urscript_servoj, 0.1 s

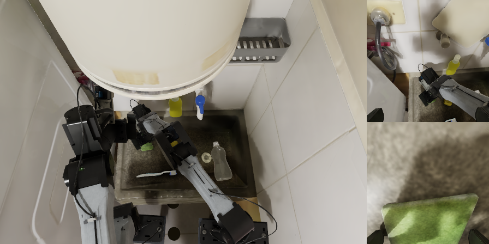R joints 38 190 145 -37 -12 0, 394 199 -33, -3 25 -97, 62 -75 -21, 88. L joints 19 45 43 -33 15 10, 273 201 478, 83 0 -56, 1 -100 1, 92. Camera -42 4 1097, 44 1 -90, 6 -100 1
servoj([0.6654, 3.3083, 2.5246, -0.6502, -0.2129, 0.0038]) # right
rq_move(11) # right
servoj([0.3282, 0.7842, 0.7455, -0.5774, 0.2691, 0.1754]) # left
rq_move(0) # left

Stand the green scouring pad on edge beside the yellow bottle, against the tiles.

servoj([0.6648, 3.3154, 2.5293, -0.6560, -0.2090, 0.0210]) # right
